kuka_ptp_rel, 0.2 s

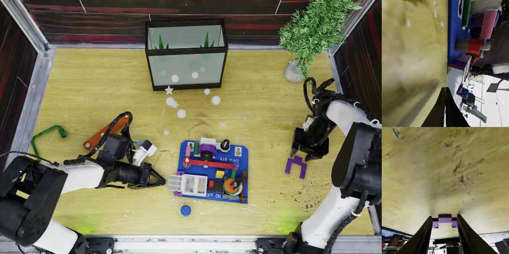R joints -15 115 75 -64 -2 5, 287 -373 18, -25 9 -96, -34 -94 0, 45. L joints -22 98 29 2 55 -27, 197 77 23, -9 -84 -53, -6 -53 85, 0. Camera 4 -5 857, 42 -1 -91, 0 -100 1

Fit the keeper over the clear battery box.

R: PTP_REL {A1 0.00, A2 0.04, A3 -0.04, A4 0.11, A5 0.00, A6 0.00}
R: GRIP(45.7)
L: PTP_REL {A1 0.00, A2 0.00, A3 0.00, A4 -0.05, A5 0.00, A6 0.00}
